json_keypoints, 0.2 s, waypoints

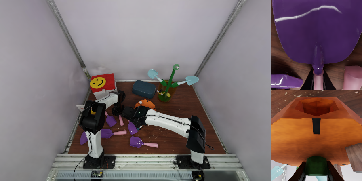R 295 3 165, 70 -27 -65, 36 93 0, 32. L 323 208 15, -14 0 -99, 32 -95 -5, 18. Camera -49 63 800, 64 1 -77, 0 -100 -1
{"right": {"points": [210.0, 35.9, 243.8, 285.1, -21.2, 165.3, 304.0, 27.1, 165.3]}, "left": {"points": [340.4, 207.7, 134.1, 329.6, 190.0, 14.4, 317.4, 225.9, 16.2]}}

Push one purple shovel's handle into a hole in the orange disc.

{"right": {"points": [210.0, 35.8, 243.8, 290.8, -6.6, 165.3, 298.1, 12.1, 165.2]}, "left": {"points": [340.9, 207.2, 147.3, 327.4, 197.8, 28.0, 320.9, 216.7, 28.9]}}
